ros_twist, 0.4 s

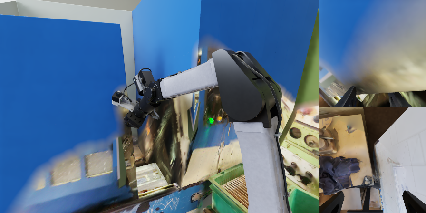R 271 -353 327, 48 -1 -88, 0 -100 2, 92. L -233 799 213, -37 70 -61, 53 70 48, 51. Camera -262 179 450, 23 93 -28, 97 -24 0

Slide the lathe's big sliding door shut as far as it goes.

right_twist: {linear: {x: 0.000, y: 0.000, z: 0.000}, angular: {x: 0.00, y: 0.00, z: 0.00}}
right_gripper: {position: 0.092}
left_twist: {linear: {x: 0.012, y: -0.009, z: 0.006}, angular: {x: -0.10, y: -0.04, z: 0.12}}
left_gripper: {position: 0.052}
